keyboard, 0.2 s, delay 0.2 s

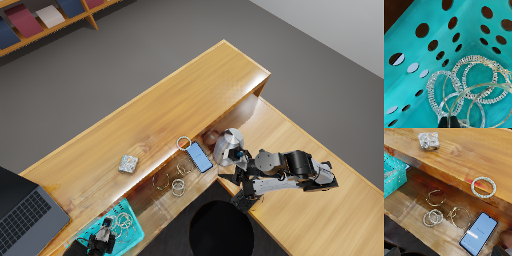R 115 706 208, -83 52 23, 27 1 96, 79. L -371 999 -2, -4 78 62, 95 22 -23, 5. Camera 1092, 0 89 45, 100 0 0

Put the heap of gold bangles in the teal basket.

L> d1 f6 w1 x5
